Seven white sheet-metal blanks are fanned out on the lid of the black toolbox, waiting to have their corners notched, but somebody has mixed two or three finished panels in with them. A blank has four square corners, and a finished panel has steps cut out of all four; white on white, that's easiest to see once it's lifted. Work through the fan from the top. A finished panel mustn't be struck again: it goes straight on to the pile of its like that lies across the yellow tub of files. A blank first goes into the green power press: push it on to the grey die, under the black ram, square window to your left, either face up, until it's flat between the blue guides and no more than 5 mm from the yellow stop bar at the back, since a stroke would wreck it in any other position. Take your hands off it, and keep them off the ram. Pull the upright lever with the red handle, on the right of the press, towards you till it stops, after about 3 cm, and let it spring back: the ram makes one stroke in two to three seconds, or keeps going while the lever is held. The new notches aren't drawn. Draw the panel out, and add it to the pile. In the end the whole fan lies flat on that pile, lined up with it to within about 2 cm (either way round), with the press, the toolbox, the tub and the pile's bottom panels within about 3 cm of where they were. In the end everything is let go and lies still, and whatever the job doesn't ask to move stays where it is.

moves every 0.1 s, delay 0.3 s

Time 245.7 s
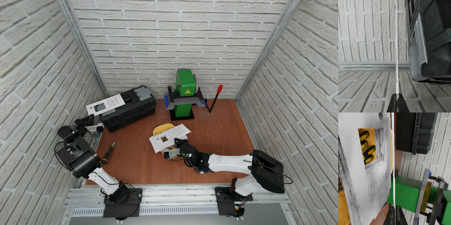C552 R515689346460540583479408534002 L389671379524499597500600501002

R496490499501499504499
R497494500
R499498500
hold
hold
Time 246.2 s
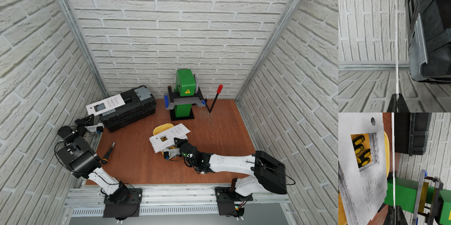C552 R514686345458538582482407533002 L389671379524499597500600501002

hold
hold
hold
hold
hold
hold
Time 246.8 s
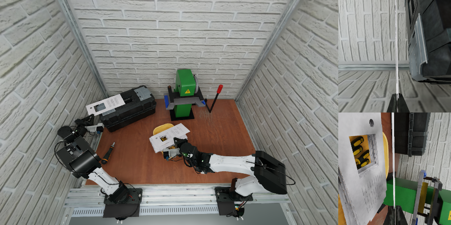C552 R513685345457537582483407533002 L389671379524499597500600501002

hold
R502510500500500498499
R504518501499500497499
R505525502499501496499
R507533502499501495499
R506535502498501494499
R506532502498500494499
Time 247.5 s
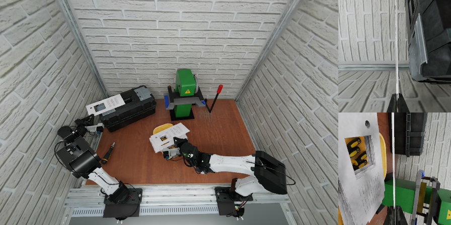C552 R513684345456535583485406532002 L389671379524499597500600501002

R502517502499500497499
R500506501500500499499
R501508501500500498533
R503511500499500497533
R505519500495500494522
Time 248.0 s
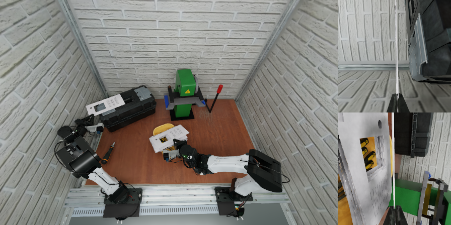C552 R513689345456536582484407532002 L389671379524499597500600501002

R507527498491500491500
R509537495484499486500
R510544493478499483500
R511542493472499481500
R514541492468500479500
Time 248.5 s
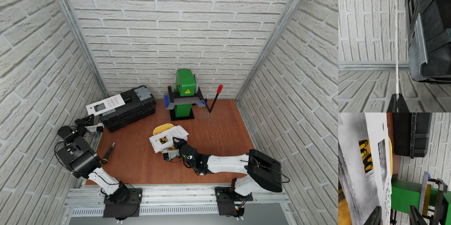C552 R512690345456538581484407534033 L389671379524499597500600501002

R514537491468500479500
R515537490468500478500
R516538489470500479500
R517536490472500480500
R517533491477500482500
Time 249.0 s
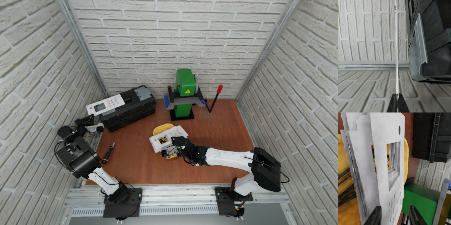C552 R511692345459560569474420555033 L389671379524499597500600501002

R516530493480501484500
R516522490485501487500 L502500499
R516514487489501490500 L504499498
R523504482491509497500 L521493492500502500499
R529494479492518504500 L537487485500504500499
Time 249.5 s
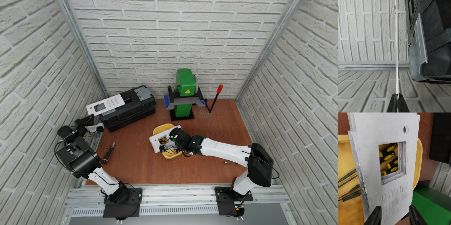C552 R510692347466576555467435569033 L389671379524499597500600501002

R536489481492533519512 L561476476500507500499
R541494483492545529512 L577467472501509501499
R543504488490552537507 L585466470500510501499
R540505494491556542500 L584471469499510500499
R538502498492556548500 L580477470497508498499
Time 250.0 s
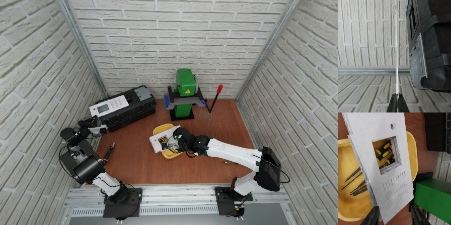C552 R515685343465574558490436576041 L399667373527500596500600500002

R536497500493556553500 L577482471495507496499
R535495501494553557500 L575489473494506495499
R534494501495551560500 L572494474493504495499
R530494501496546563500 L568512481491501494499
R526493502496543565500 L564524487491498495499
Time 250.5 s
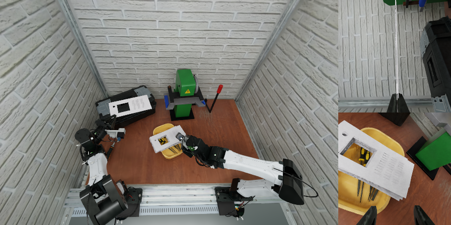C552 R528680340467559574569462561045 L436649360544495590496600508002

R522492503497538568500 L560537494490495496499
R519490503498534571500 L556538498492492498499
R519491503498529573500 L553535501495490499499
R518489502499525574500 L551530501498488499499
R517488504499520573500 L551522502502487499499
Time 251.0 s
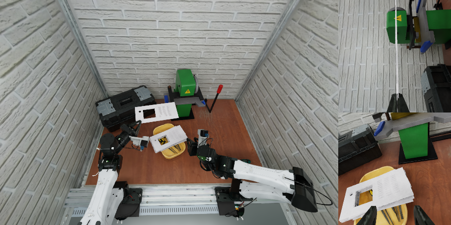C552 R536674339469535589591537517045 L471649350558496582500600504002

R515487504500515571500 L551513502505488497499
R511491512501510556500 L547503502508488495499
R506497519500507541500 L543495501510489492499
R503504519499504522500 L528482503511490490499
R501509515498502510500 L517471505511491488499
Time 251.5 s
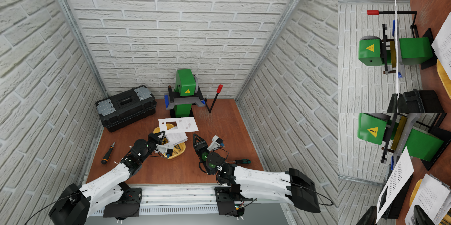C552 R541666340472507596526596501045 L501670346559512580492599491002

R498512507 L505461506511493487499
R497515505497499497500 L501462505510494488499
R497517503497499494500 L500470502508497490499
R498518503496499493500 L501476500507499492499
R498519503496500492500 L502479500506499493499
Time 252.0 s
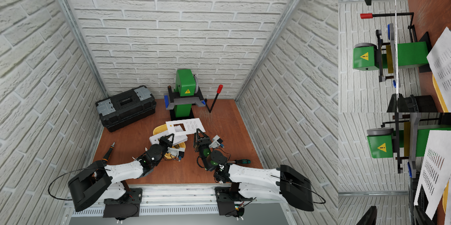C552 R542662345477496597493600502045 L511674346553510584492599494002

R498521503496500491500 L502480500505500493499
R498520503496500491500 L502483499504500494499
R500515502497500493500 L502487500503500496499
R501510501498500495500 L501491499502500497499
R501507500499500496500 L501496500
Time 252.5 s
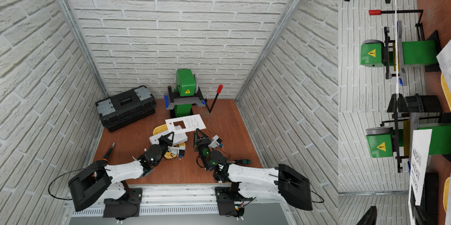C552 R542663345477497597493600502045 L511670347552504586497600498002

R501505499
R501504499
R501502499 L500502500
hold
L500502500
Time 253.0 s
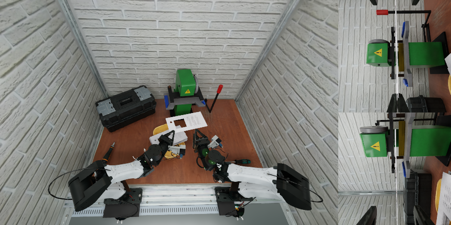C552 R542666346477500597498600500045 L512667347552499586500600500002

L500502500
hold
L500502500
hold
hold
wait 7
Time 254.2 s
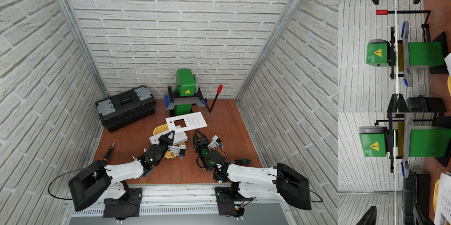C552 R542667346477500597500600499045 L512667347552500586500600500002

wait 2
R499499503500500501517
R498499505500500501517
R495498510500500501509
R492497515
R490495519
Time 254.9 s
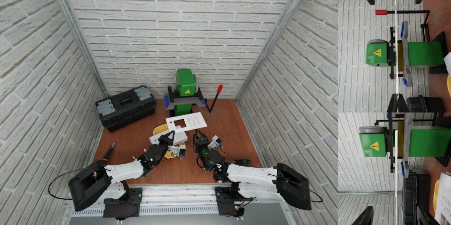C552 R542667346477500597500600499056 L512667347552500586500600500002

R488491521501498504500
R489490518502498505500
R490491514502498505500
R491491509502498505500
R493490506502498505500
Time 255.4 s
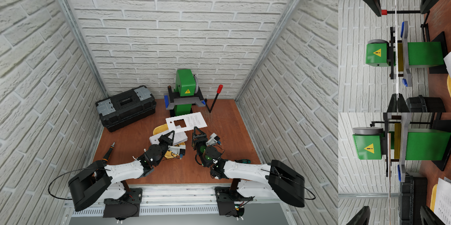C552 R541669351478503598503600498061 L512667347552500586500600500002

R494489505502499505460
R495489504502499505460
R495490504502500505460
R495490504502500504477
R496494503501500503490
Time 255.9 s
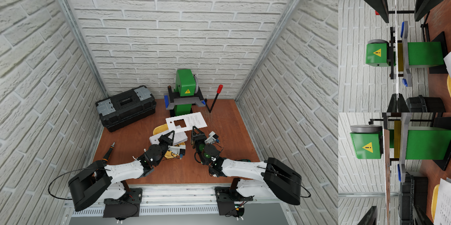C552 R540669353477503597502600498033 L512667347552500586500600500002

R498498502 L501498499
R498498501 L501498499
R499498501 L501498498
R499498500 L502498498
R500498500 L502498498
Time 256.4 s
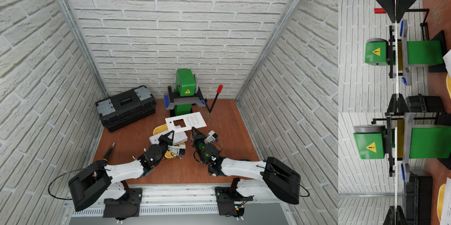C552 R539667354477501597499600499002 L511668347551501586499600499002

R500498500 L502498498
L502498498
L502499498
L502499498
L502499498
L502499498
L502499498
L502499499
L502499499501501500515
L502499498501501500515
L500499497500501500540
L493504502498498503535
L487502496498497503520
L483502490497497504500
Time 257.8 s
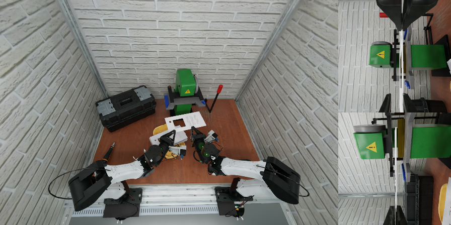C552 R539667354477500597498600499002 L513665346553497585502600502022

R505504503500502499499 L473508482495496505511
R509509506500504498499 L463515477494494505510
R517518518500508497499 L446523489490491503505
R525523529500513498499 L435532505487489503500
R521520540501511499499 L427537521483487501500
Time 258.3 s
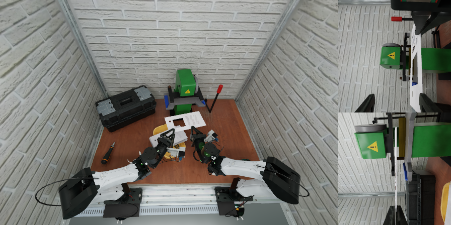C552 R538666355476500597497600499002 L510657339556490582509599506057

R512510544502506501499 L427541526481489499500
R501495542505501503499 L432544525479493497500
R493487536506498504499 L436545523478497494500
R491488521506496503499 L440546522477500492500
R493492511504496502499 L443542520477502488500
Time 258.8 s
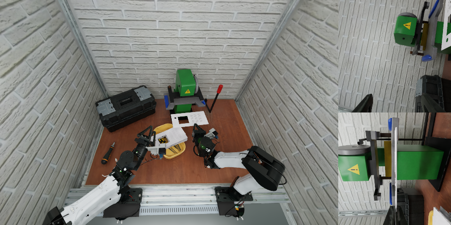C552 R546678369491505599502600495002 L481650341540483590521597509059

R496494504503497501499 L445537519479503485500
R498494502503498501499 L445531520480503482500
R498494502 L451519517485503481500
R499494502 L457507514491502483500
R500495502 L475503507495503487500
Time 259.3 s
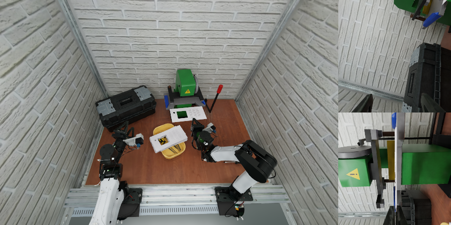C552 R545676376489502599500600497002 L450657351526494596531595498059

R500495501 L487504503496502490500
R499496501 L494505500496501493500
R499497500 L493507501495499494500
L490511501494497495500
L489513502493496494500
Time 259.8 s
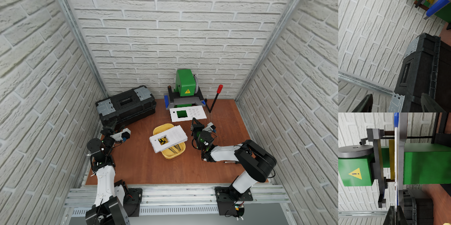C552 R544675376488501599499600499002 L438658356528497596543590490059

L489515502493496494500
L489515502493496494500
L490514502493496495500
L494512501494497496500
L497509501496498498500
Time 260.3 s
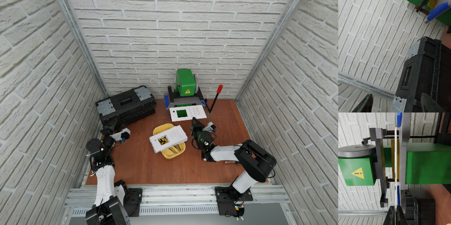C552 R544674376488499599499600500002 L438657356529496596544589490059

L498505500
L498503500
L498501500
hold
hold
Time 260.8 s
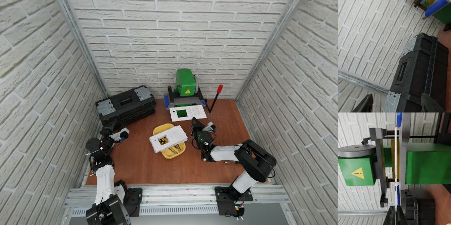C552 R544674376488499599499600500002 L436660356528500596548587486059

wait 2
R500503505499501499499
R500504511
R499504525499502499499
R499502537
R497503544
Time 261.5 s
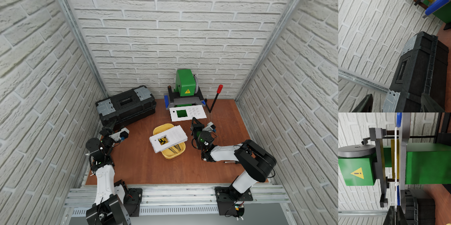C552 R544674377488500599499600500002 L436661356527500596548587486059

R495505545498500499499
R493507543
R493507541
R494506536499498499499
R495505532
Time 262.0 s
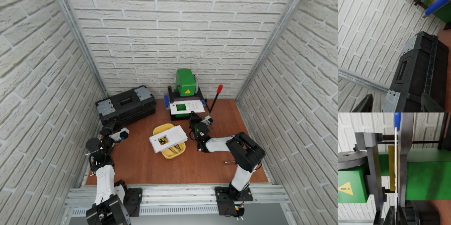C552 R544676392491500600499600500002 L436660356527500596548587487059

R496504525
R496501520
R497501513500499500499
R498500508
R498500507501500500515
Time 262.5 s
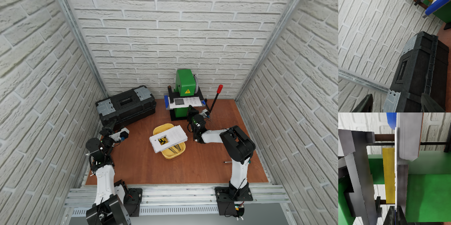C552 R542677405490500600500600500002 L436660356527500596548587487059

R498499507501500501515
R499497505501500501540
R501500500499500500539
R503499491498500499525
R503496483498500499506
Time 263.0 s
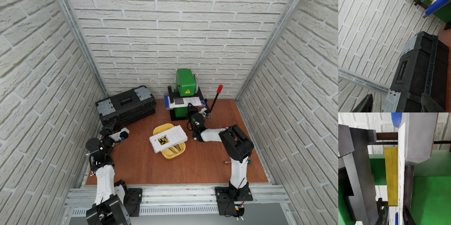C552 R541676407490499600499600501022 L436660356527500596548587487059

R509494469499500494500
R516489460500500490500
R528481464502500472500
R540475473505501456500
R553472485506501439500
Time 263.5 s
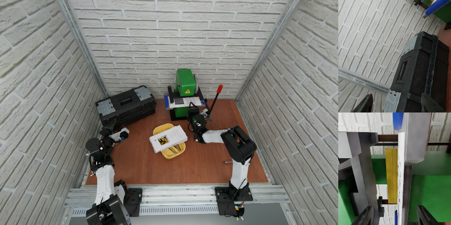C552 R543676403490500599501600500053 L436660356527500596548587487059

R562477491506502427500
R562483494504501420500
R556487493502499417500
R548491503499498425488
R542493511498497433488
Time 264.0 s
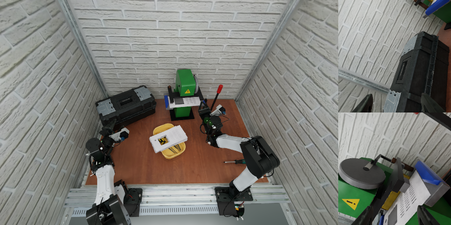C552 R563662395493494600554584508053 L436660356527500596548587487059

R532496527497496450493
R526492538497495463500
R516498537496495475500
R510508529494496483500
R502514514493496490500
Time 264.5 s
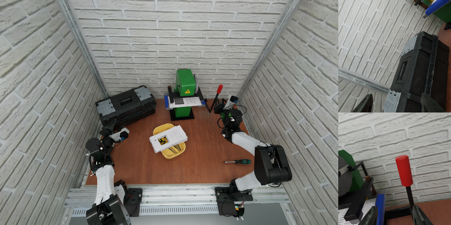C552 R586652400494494600598519508042 L436660356527500596548587487059

R499513507494497495500
R499511503495498498500
R500509502496499499500
R501509502496500500500
R502508502497500500500
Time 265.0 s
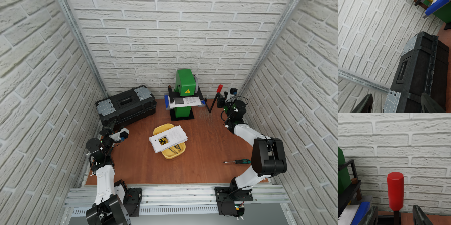C552 R589650409489496599599501511042 L436660356527500596548587487059

R502507502
R502505502
R501503501
hold
hold
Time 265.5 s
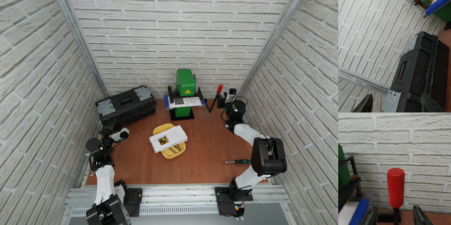C552 R590652409488499599599501512042 L436660356527500596548587487059

hold
R498499504
R496499509
R495499519
R494499526
R496501524
R495502518
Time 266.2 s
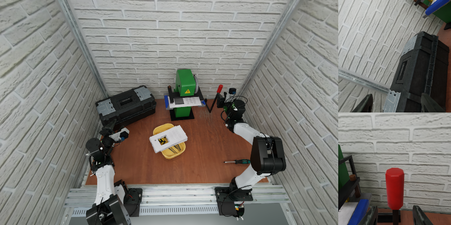C552 R590652411488499599599501512042 L436660356527500596548587487059

R497503509499501500460
R498501504499501500460
R502503498500502500477
R502505496500502501477
R502510488502502501477
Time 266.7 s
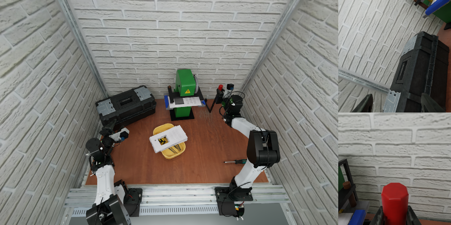C552 R589652419487499599599501513024 L436660356527500596548587487059

R501515481504501501490
R502520474505501501490
R502523471504501501490
R501521475502501501490
R500519478500500501490
R500516484498500501514
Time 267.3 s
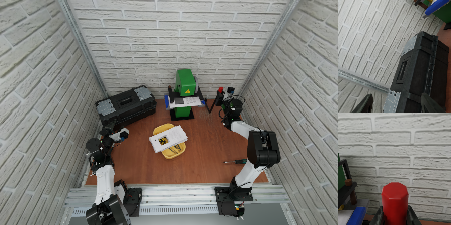C552 R589654415488492599599500512024 L436660356527500596548587487059

R500513487497500501513
R500512490496500500511
R500502492
R500498493
R500498493
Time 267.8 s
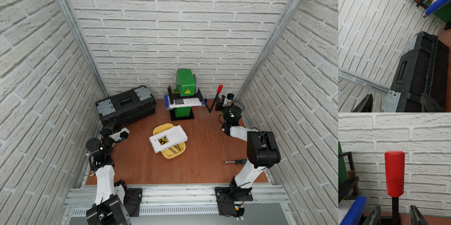C552 R590660411488491599599501512035 L436660356527500596548587487059

R500497494
R500496495
R500497497
hold
hold
